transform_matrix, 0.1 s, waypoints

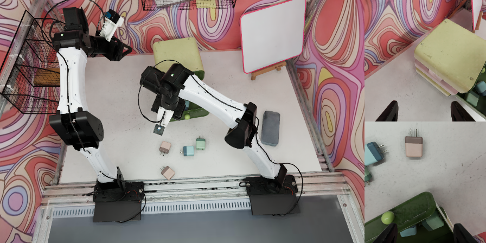R 244 94 194, 10 15 -98, 34 93 17, 62. L 457 241 342, 57 -57 -59, -70 -72 3, 60. Camera -188 39 933, 47 0 -88, -4 -100 -2
right matrix: -0.937 0.336 0.095 0.244 0.347 0.926 0.150 0.094 -0.038 0.174 -0.984 0.194; gripper: 0.062
left matrix: 0.439 -0.698 0.566 0.457 -0.399 -0.716 -0.574 0.241 0.805 0.026 -0.592 0.342; gripper: 0.060

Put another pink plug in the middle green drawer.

right matrix: -0.928 0.356 0.115 0.228 0.369 0.921 0.125 0.097 -0.061 0.159 -0.985 0.168; gripper: 0.063
left matrix: 0.442 -0.696 0.566 0.457 -0.400 -0.717 -0.570 0.241 0.803 0.025 -0.596 0.343; gripper: 0.059
